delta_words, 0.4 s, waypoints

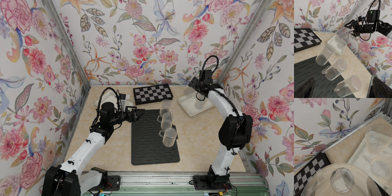R 339 673 667, 7 65 75, 83 37 -40, 74. L -43 626 434, 82 18 54, 53 -60 -60, 91. Camera 901, 0 77 64, 100 0 0

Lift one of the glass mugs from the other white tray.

R left 68 up 74 near 51 tipaway 12 ccw 6 tipleft 28 close 41 L right 2 down 8 near 2 tipnear 22 ccw 3 tipright 23 open 1
